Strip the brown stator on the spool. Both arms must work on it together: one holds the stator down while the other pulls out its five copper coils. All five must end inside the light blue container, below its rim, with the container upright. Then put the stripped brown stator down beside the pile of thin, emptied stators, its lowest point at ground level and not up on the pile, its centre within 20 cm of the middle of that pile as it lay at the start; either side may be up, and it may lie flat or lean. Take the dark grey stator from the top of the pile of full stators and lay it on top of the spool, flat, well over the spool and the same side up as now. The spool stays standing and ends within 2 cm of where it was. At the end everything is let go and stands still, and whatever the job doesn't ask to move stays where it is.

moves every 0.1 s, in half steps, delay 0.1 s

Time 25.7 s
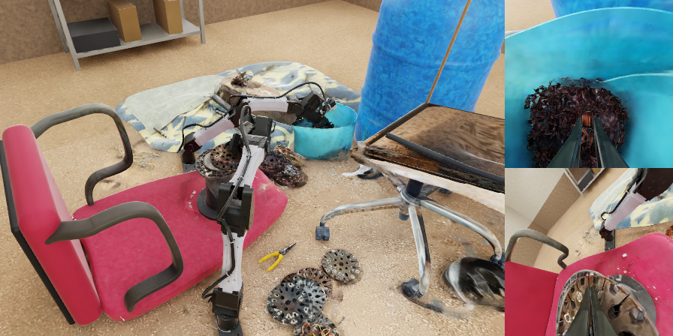C539 R477690525433539563570562536000 L597739631573561531538502408014

R504552497484504499500 L505520505
R504554497484504499500 L505518503498498502490
R504554497484504499500 L503518504
R504554497482504499500 L505518503
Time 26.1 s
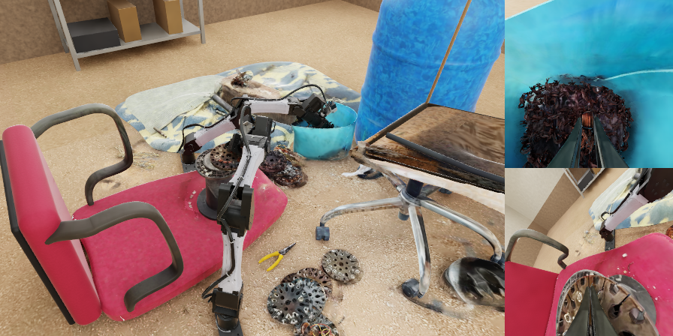C539 R477690525433539563570562536000 L598742631571563531539501408014

R504554497482504499500 L505518503498498502490
R504552497484504499500 L505516503
R504552499484504499500 L502512502
R504552497484504499500
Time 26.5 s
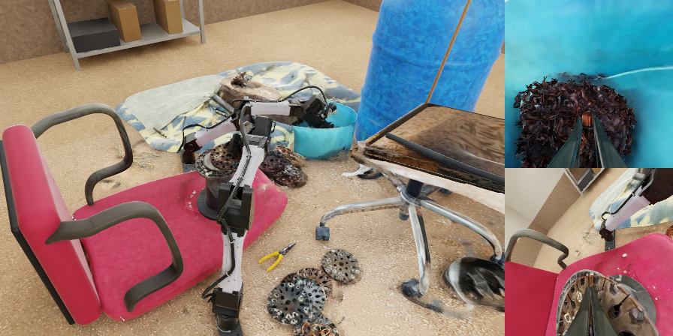C539 R477690525433539563570562536000 L598745631570564531539501408014

R504552497484504499500
R504552497484504499500
R504552497484504499500
R504554497484504499500
R504554497484504499500
R504554497482504499500
R504554497482504499500 L500500502500500500517
R504552497484504499500 L500500502500500500517
R504552499484504499500 L500498500500500500513
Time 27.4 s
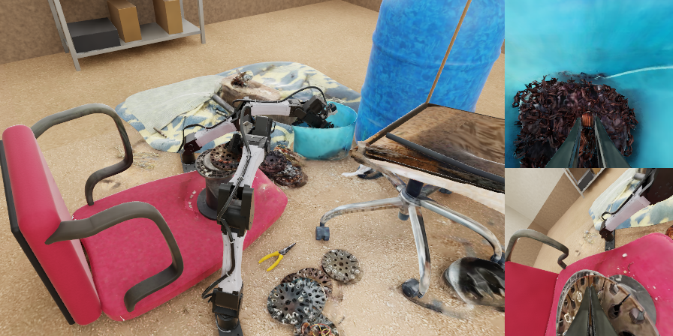C539 R477690525433539563570562536000 L598745631570564531540501408023

R504552497484504499500
R504552497484504499500
R504552497484504499500
R504552497484504499500 L500482498502500498500
R504552497484504499500 L495468497503500495500
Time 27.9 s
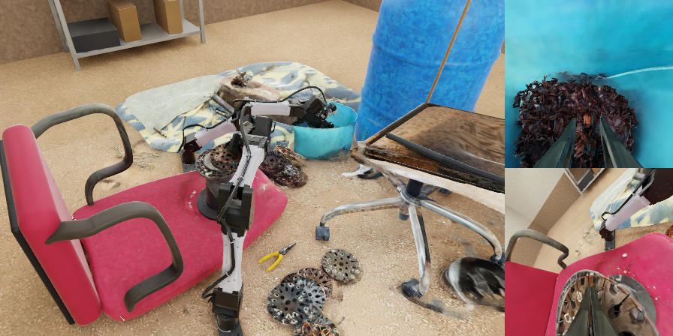C539 R477690525433539563570562536000 L598745632570564531540501408030

R504552497484504499500 L491428493505500491500
R504554497484504499500 L484386490506502487500
R504554497484504499500 L478336487509502480500
R504554497482504499500 L482350487507502481500
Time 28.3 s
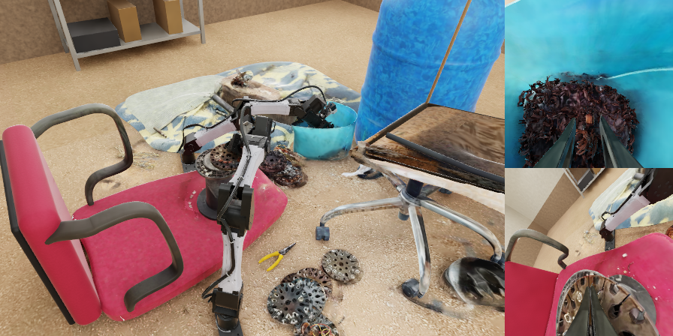C539 R477690525433539563570562536000 L598741632571563533541502409030

R504554497482504499500 L479346485509502480500
R504552497484504499500 L462368478508502487500
R504552499484504499500 L449366470508504487500
R504552497484504499500 L431370458506504489500
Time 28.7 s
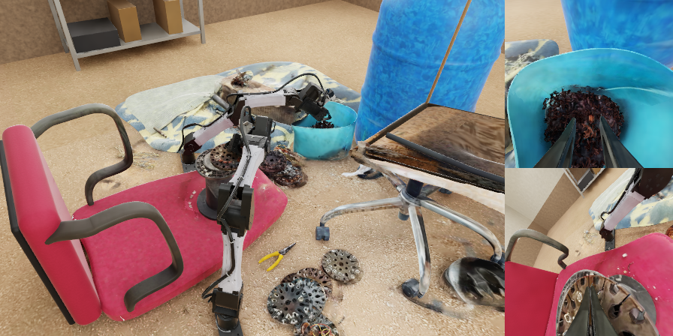C539 R477690525433539563570562536000 L594724632574557535543501409030

R504552497484504499500 L422384453506504489500
R504552497484504499500 L416414454505502493500
R504552497484504499500 L414442455
R504552497484504499500 L414452457502502500500
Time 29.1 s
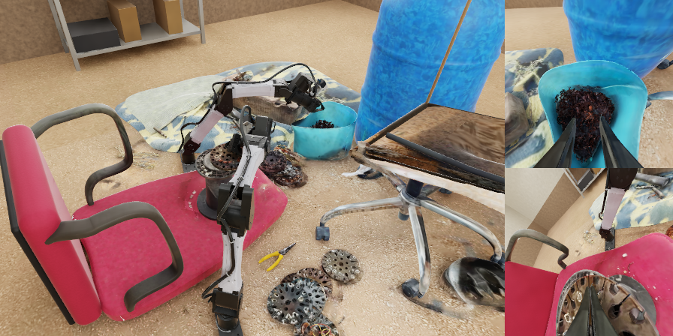C539 R477690525433539563570562536000 L583710627576554536542502409030

R504554497484504499500 L413452459500502500500
R504554497482504499500 L437454469
R504554497482504499500 L434454468
R504552497484504499500 L424464465500500500500
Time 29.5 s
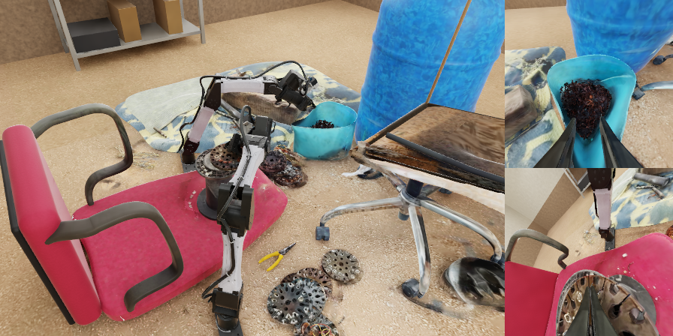C539 R477690525433539563570562536000 L572705623576554536542502409030

R504552499484504499500 L413464459
R504552499484504499500 L432462468
R504552497484504499500 L431460470500500498500
R504552497484504499500 L422470468
